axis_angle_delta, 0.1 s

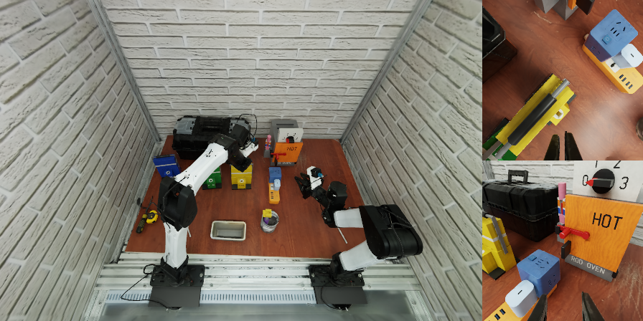R 372 -205 146, 84 53 -15, 54 -84 1, 29. L 406 50 188, 30 -31 -90, -71 -71 1, 4. Camera -117 68 885, 62 0 -78, 0 -100 1

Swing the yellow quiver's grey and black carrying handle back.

right position: 0.0 0.0 0.0; rotation: 0.12 -0.76 0.64 0.2; gripper: 2.9
left position: -1.3 1.0 -3.9; rotation: 0.69 0.66 0.29 9.1; gripper: 0.0
